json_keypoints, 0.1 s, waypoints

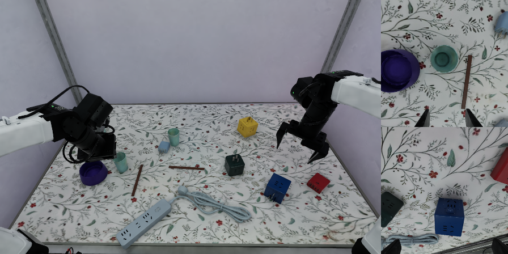R 304 -303 143, -2 14 -99, -55 -83 -11, 94. L 290 277 140, 41 -5 -91, 10 -99 10, 37. Camera -162 1 650, 76 3 -65, 2 -100 -2
{"right": {"points": [306.7, -319.3, 261.5, 335.3, -255.3, 148.8, 273.2, -349.9, 136.7]}, "left": {"points": [240.9, 282.8, 249.8, 292.5, 248.8, 143.1, 286.8, 304.9, 137.6]}}

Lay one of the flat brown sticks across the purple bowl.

{"right": {"points": [293.5, -293.5, 217.4, 300.4, -229.4, 101.3, 234.8, -322.4, 101.8]}, "left": {"points": [240.0, 229.3, 208.2, 282.0, 198.3, 96.6, 282.4, 254.4, 95.3]}}
